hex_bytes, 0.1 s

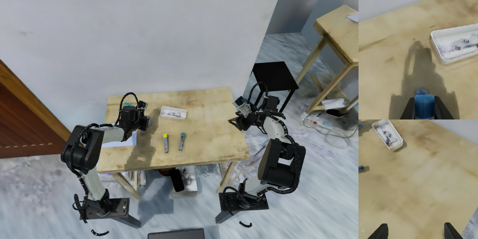R 255 802 536, -57 63 52, 68 2 73, 58. L -196 893 598, 36 60 71, 90 -4 -42, 20. Camera 959, -2 84 55, 100 2 0

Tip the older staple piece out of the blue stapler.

80080080080080080061C7F37FC840800742804FFF
